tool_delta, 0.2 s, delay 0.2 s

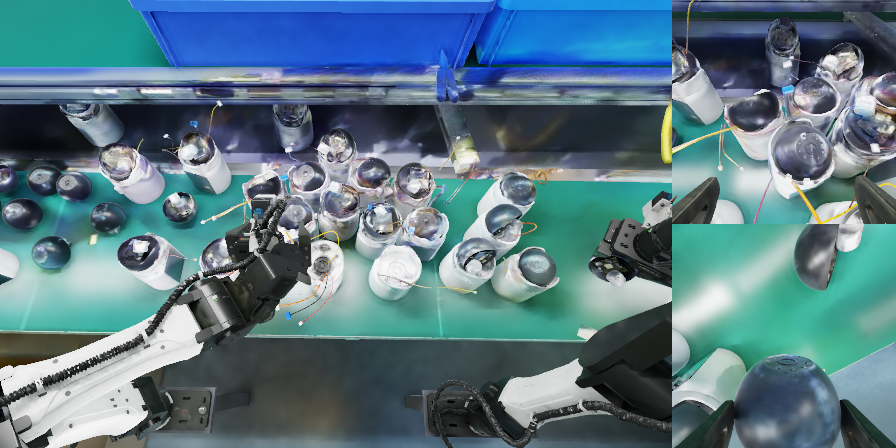R 519 671 213, 9 100 5, 84 -5 -54, 72. L -110 643 269, 3 48 88, 100 -1 -3, 93. Camera 825, 0 92 39, 100 0 0

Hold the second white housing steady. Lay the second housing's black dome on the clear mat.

R501508572504496507496 L529434505505485490501
